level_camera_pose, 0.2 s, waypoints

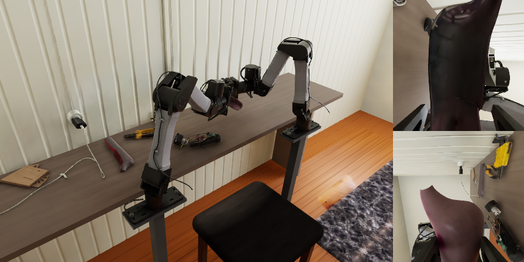R 104 634 1318, -92 0 -40, 1 100 -1, 51. L 138 629 1254, 40 25 88, 16 -97 19, 80. Camera 803, 0 54 84, 100 0 0
R526658579408500460501600499051 L534657563540525588516403519080

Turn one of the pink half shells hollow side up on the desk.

R526659579408500460501600499015 L534657563540525588516403519076
